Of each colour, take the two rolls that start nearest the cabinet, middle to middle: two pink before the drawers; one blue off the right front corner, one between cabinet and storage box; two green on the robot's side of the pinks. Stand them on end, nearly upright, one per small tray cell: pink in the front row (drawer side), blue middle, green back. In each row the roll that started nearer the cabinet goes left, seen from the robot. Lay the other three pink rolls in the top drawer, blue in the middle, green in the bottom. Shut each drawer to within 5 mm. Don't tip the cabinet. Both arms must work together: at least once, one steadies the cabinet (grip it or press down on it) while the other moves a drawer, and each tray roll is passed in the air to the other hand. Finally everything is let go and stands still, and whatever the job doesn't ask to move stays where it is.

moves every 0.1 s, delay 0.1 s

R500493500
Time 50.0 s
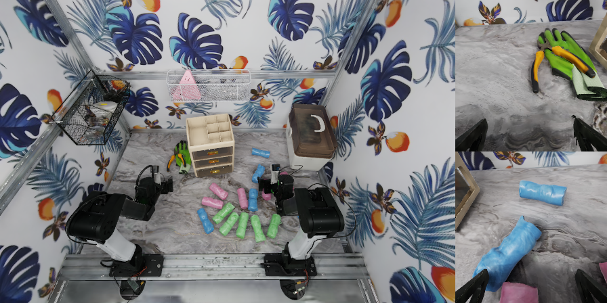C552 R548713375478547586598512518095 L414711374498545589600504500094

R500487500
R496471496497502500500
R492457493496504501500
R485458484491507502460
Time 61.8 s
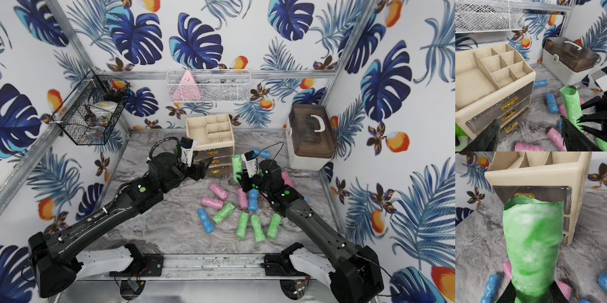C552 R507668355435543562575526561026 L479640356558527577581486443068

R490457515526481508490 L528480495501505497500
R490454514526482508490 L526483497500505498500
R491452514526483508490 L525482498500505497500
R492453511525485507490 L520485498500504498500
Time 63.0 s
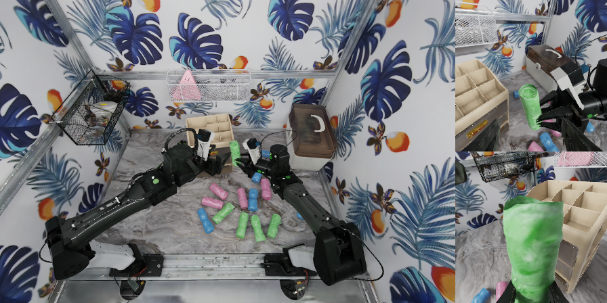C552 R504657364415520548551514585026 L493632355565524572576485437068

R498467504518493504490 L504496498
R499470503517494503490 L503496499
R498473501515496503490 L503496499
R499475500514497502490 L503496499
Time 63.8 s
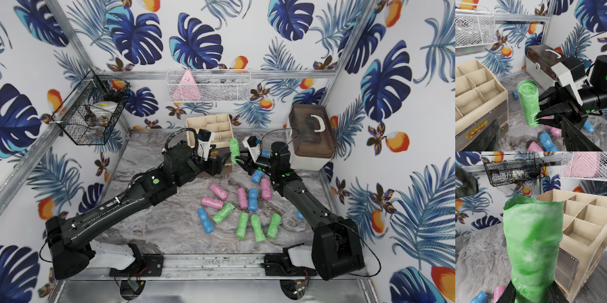C552 R504654365412516545547510588026 L494632355565524572576485436068

R500478501512498502490 L503497499
R500478501512498502490 L502498499
R500478501512498502490
R500478501512498502490
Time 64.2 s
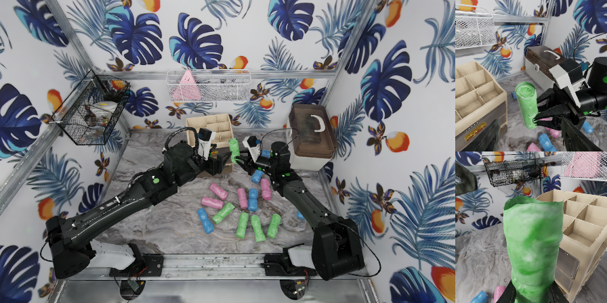C552 R504654365412516545547510588026 L494631355566524572575485436068

R500478501512498502490
R501481501511499502490
R501485501509499501490
R500491500506499501490
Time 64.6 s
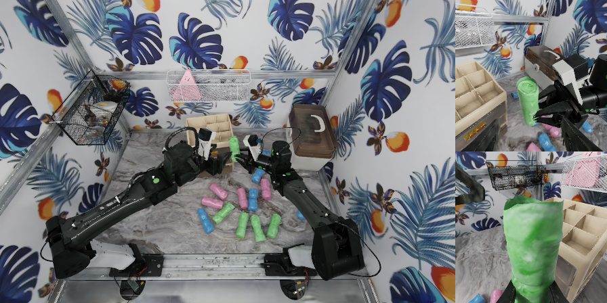C552 R504650365412512545546505589026 L494631355566524571575484436068

R500493500504500501490
R500495500
R500496500
R500496500
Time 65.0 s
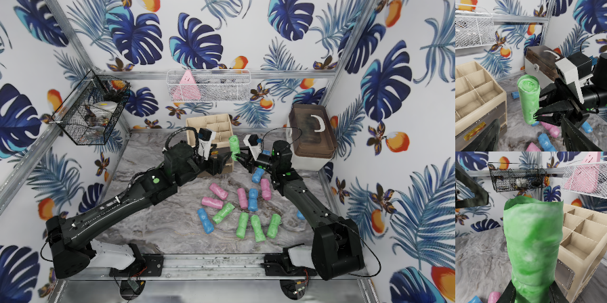C552 R504649365411511545545503589026 L494631355566524571575484436068

R501497500
R501497500
R500497500
R500497500
R501497500
R501497500
R500498500 L503501504499500499500
R500498500 L506502508
L515504517497501499500
R500499500 L521506525496501498500
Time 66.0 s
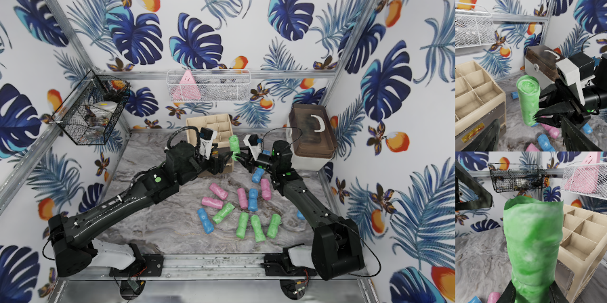C552 R504649365411510545545503589026 L497632356566525571575483436068

L525506528496502498500
L523507528496501498500
L519505523498501498500
L516502519
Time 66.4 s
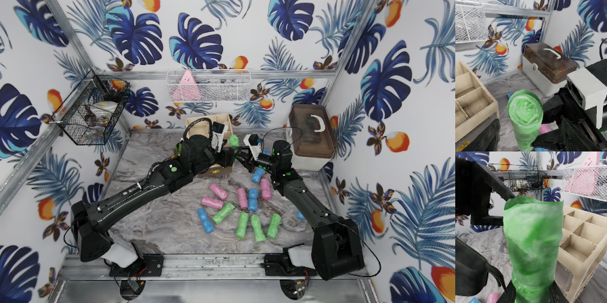C552 R504648365411510545545502589026 L506635365567528569574480436068

L509500513
R501502500 L506498511
R501503500 L502497507501500498460
R501503500 L500496506501500498460
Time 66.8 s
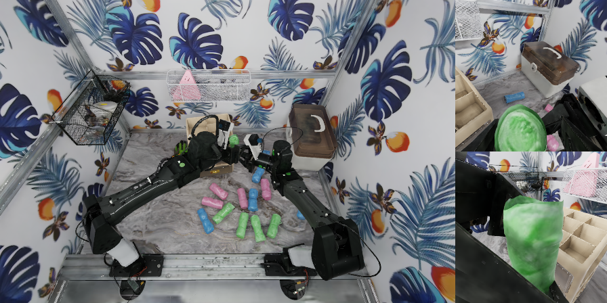C552 R504648365411509545545501589026 L509637368567529568574480436048

R501504499 L499496505501500498460
R501505499 L502495501501501498470
R500505499 L501495502501501498475
R500505499 L501495502501501498475
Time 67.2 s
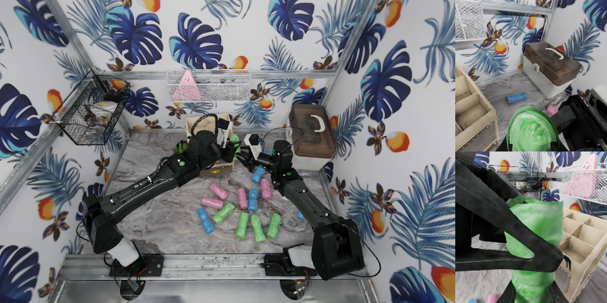C552 R504648366411509546546501589026 L507637369566529569575480437025

R500505499 L501495501501501498475
R501505499498500499537 L502495501
R501505499498500499537 L501495501
R501505499498500499529 L501495501
R500505499 L501494501
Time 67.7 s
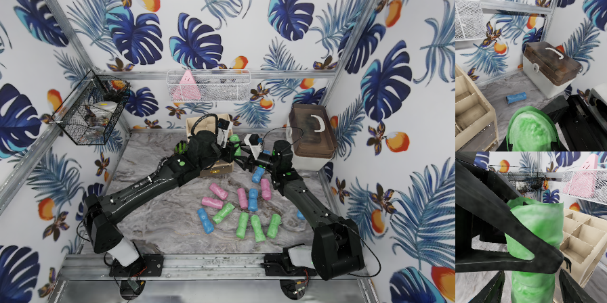C552 R504648366411509546546501589061 L508637369566529569575480437025

R500504499 L501494502
R500504499 L501494502
R500505499 L501494502
R506504496 L500494501
R512503493 L500494501
R525502487499503500500 L497493505
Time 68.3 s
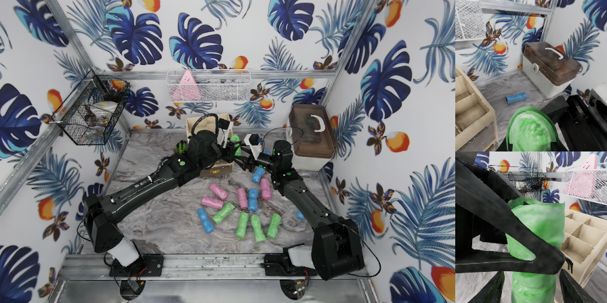C552 R505647366412509546546500589061 L508637369566529569575480437025

R536502482499506501500 L495492508
R527503483498504501500 L496492507
R525503488498508502500 L490486518503500499490
R526507492498513503500 L484482528504499500490
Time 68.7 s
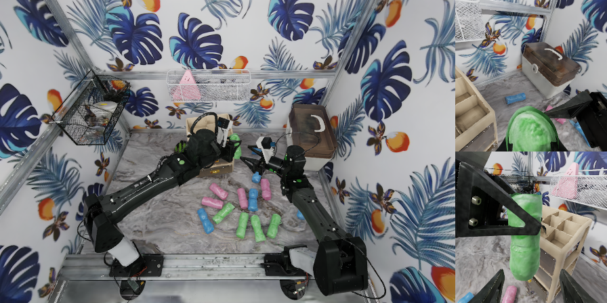C552 R515645362415506553553498585061 L507636370567529568574479436025

R522509494497512503500 L486484526504499500490
R519503498498512502500 L487484529505499501490
R514500501498510502500 L490485530506501503490
R513504502497509502500 L492484532506501503490
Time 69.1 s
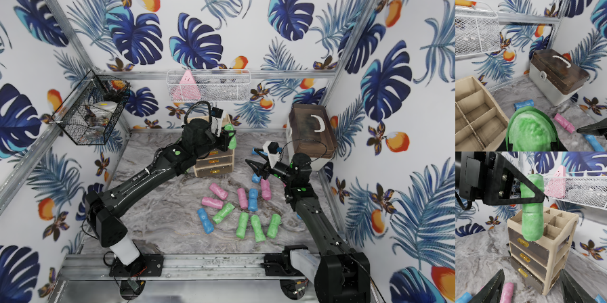C552 R521646360421504561561498579061 L503630380565526571576481438025

R511507502497507502500 L490486536507500504490
R507506502497504501500 L489487539507500504490
R504505501497503501500 L491489536507501504490
R503504500497502501500 L491491537507501504490
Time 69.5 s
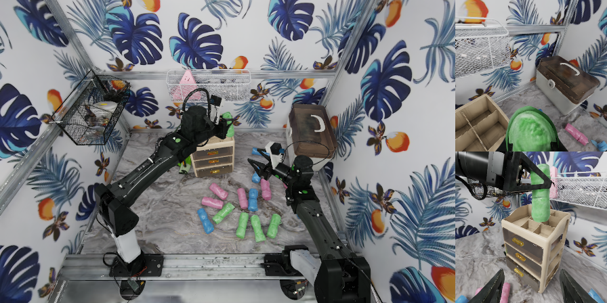C552 R523647360424503564564499576061 L500626394563524574578486439025

R503504500497502501500 L490494538507500505490
R503504500497502501500 L491494536507500504490
R503504500497502501500 L491498533507500504490
R503504500497502501500 L492501528506501504490
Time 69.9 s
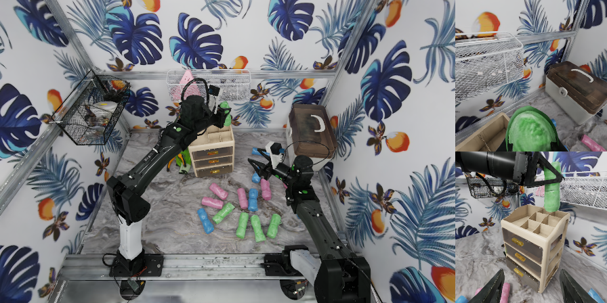C552 R523647360424503565565499576061 L497625406561521577579491440025

R502504500498502501500 L494501524505501504490
R502504500 L495500520505501503490
R502504499 L495500516505501502490
R502503500 L495500513504501502490
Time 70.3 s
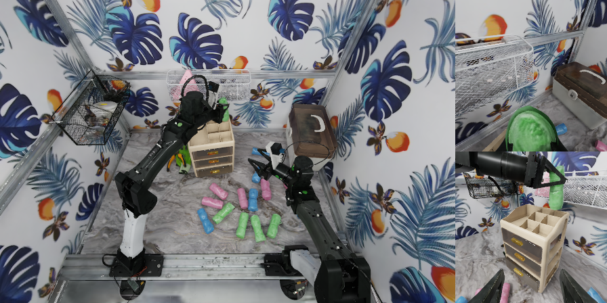C552 R523647361424503565565500576061 L496626412560521577580495440025

R501503499 L495498512504501502490
R501503500 L495497512505500501490
R501503500 L495499511504500501490
R501503500 L495501511504500501490
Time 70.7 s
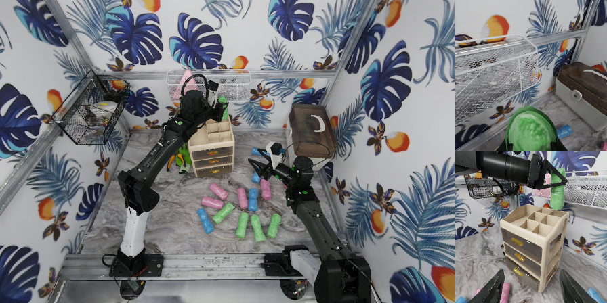C552 R523647360424503565565500576061 L495626415560521578580497440025

R501503500 L496501512504500501490
R501503499 L496499509504501501490
R501503499 L497495507505501500490
R501502499 L497493504505501500490
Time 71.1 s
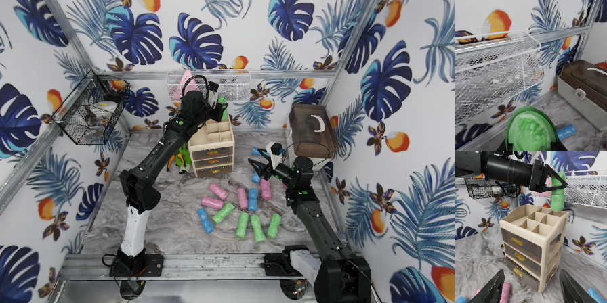C552 R523647360425503566566500575061 L495629417559521578580498440025

R501502500 L497492504504501500490
R501502500 L497492504504501499490
R501502500 L497492504504500499490
R501502500 L497495504504500500490
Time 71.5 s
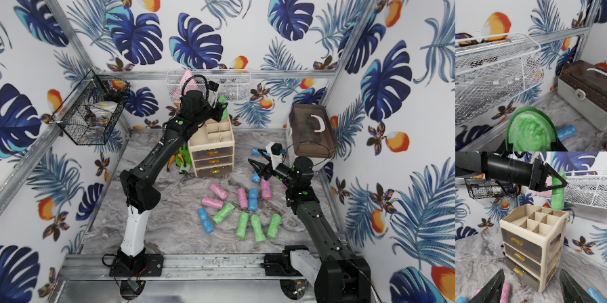C552 R523647360425503566566500575061 L495628417560521578580498440025

R501502500 L497495504504500500490
R500502500 L497495504504500500490
R500502500 L497495504504500500490
R500502500 L497495504503500500490
R500502500 L497496504503500500490
R500502500 L497497503
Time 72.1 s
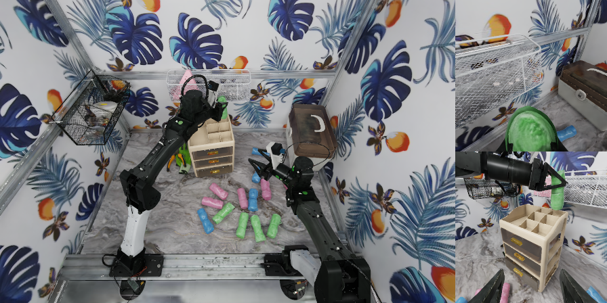C552 R523647360425503566566501575061 L494627417559520578580499440025

R500502500 L499497502
R500502500 L499497502
R500502500 L500498502
L500498502
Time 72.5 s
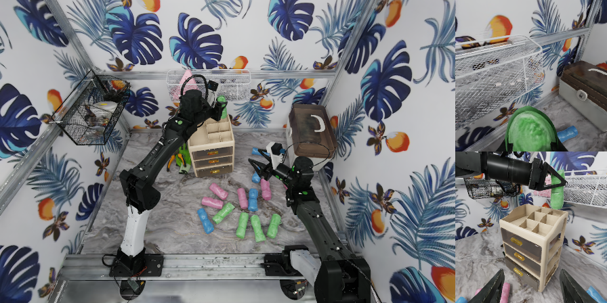C552 R523647360425504566566501575061 L494627417559520578580499440025

L500498502
L500498502
L500498502
L500498501
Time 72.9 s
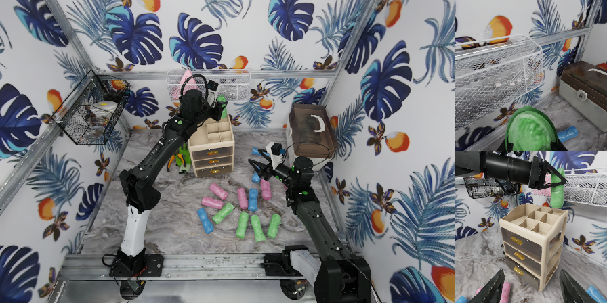C552 R523648360425504566566501575061 L494627417559519578580500440025

hold
hold
hold
hold
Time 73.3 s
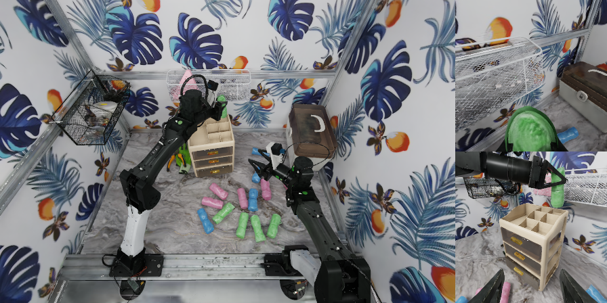C552 R523648360425504566566501575061 L494627418559519578580500440025

hold
hold
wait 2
R498505498496502499500 L499504500
R497509497493505499500 L499506500
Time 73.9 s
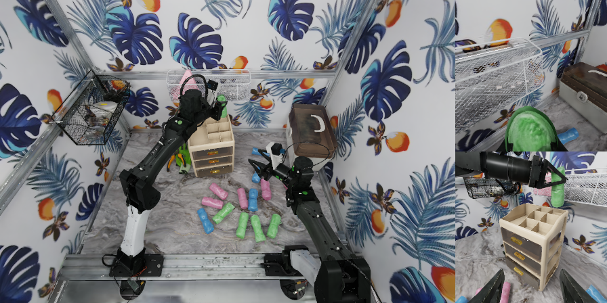C552 R523648361425505566567502575061 L494626418560518578580500439025

R493517493488510499500 L499511500
R489523490483514499500 L498510499
R488529489479517499500 L498506497500500500490
R492531491477520499500 L498499496500500501490
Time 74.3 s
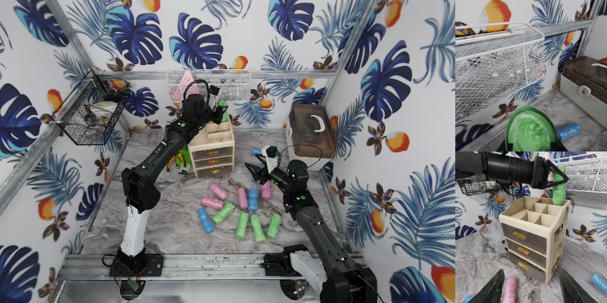C552 R518652356431513571572510569061 L495637419559523577580499439025

R494534492475523498500 L498493495501500501490
R495534492475524498500 L499496496500500501490
R496530491476525498500 L500505497498500502490
R498523492478526498500 L500513498497500504490
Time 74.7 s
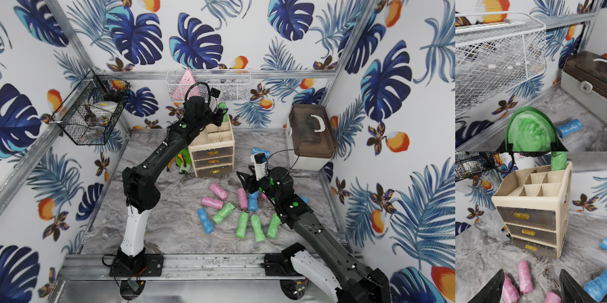C552 R512664350443535575582523552061 L495638420559524577579500439025

R498516493479526499500 L501521499495500505490
R497516494480526499500 L502529500493500506490
R496518492479526499500 L503532500492500506490
R495519490479525498500 L503534501492499506490
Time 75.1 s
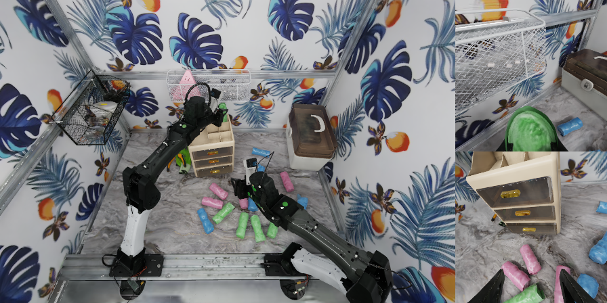C552 R507670346459553574591529529061 L495640420559527577579501439025

R495518489480525499500 L502526500494499505490
R495519487480525499500 L501518499495499504490
R494519486480524499500 L500513498496499503490
R493519485479524499500 L500512498497499503490
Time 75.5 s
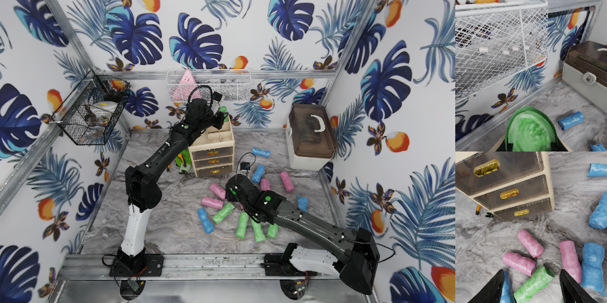C552 R503677341475570567595531503061 L495644420558530576579501439025

R492519484479524499500 L500511498497499502490
R492520482479523498500 L500511498497499502490
R492522481479522498500 L500510498497499502490
R491522480479522497500 L500508498497499502490
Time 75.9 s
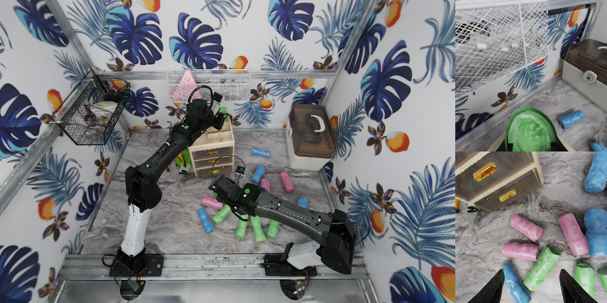C552 R498684337489583555593528477061 L495645420558531575579501439025

R490523478478521498500 L500507498498499502490
R488523476477520498500 L500507498498499502490
R489524475476519498500 L500507498498499502490
R489523476477518498500 L500507498497499502490
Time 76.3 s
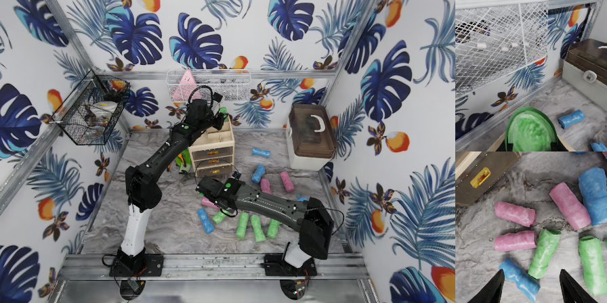C552 R493691332499593538586520454061 L495645420558531575579501439025

R493517480482514498500 L500507498497499502490
R496515481484512498500 L499507499498499502490
R497512483486510498500 L499506499
R495512486487508497500 L499505499
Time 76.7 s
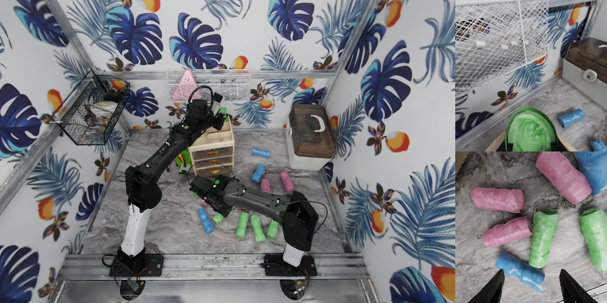C552 R490696328502597524579513440061 L495646420558532575579501439025

R496512488488507497500 L499505499
R498510489489506497500 L499505499
R500509490490505497500 L500505499
R499508491490505497500 L499504499
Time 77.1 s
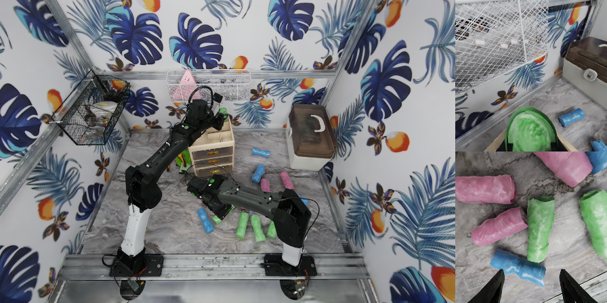C552 R488699326503599515575507434061 L495647420558532575579502439025

R499509491490505497500 L499502499
R501508493492504496500 L499502499
R502506494494503496500 L499503499
R503503495495502496500 L499503499
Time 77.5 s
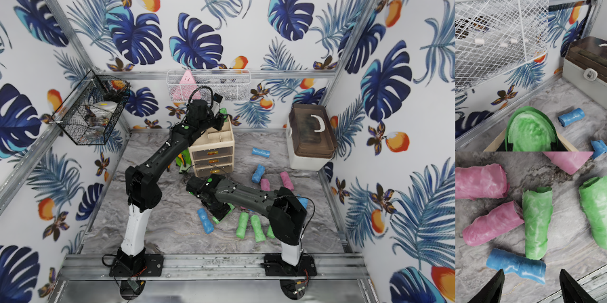C552 R487701324504600509572504431061 L495647420558532575579502439025

R503502496496501497500 L499502499
R503502496496500497500 L499502499
R504502496497500496500 L499502499
R504502497497500496500 L499502499
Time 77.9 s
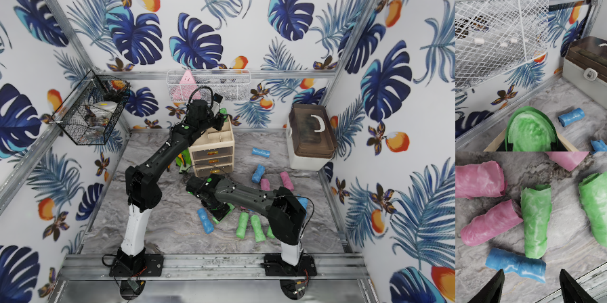C552 R487701324503600508571503430061 L495647420558532575579502439025

R504502497497500496500 L499502499
R504502497497500496500 L499502499
R504502497497500496500
R504502497497500496500
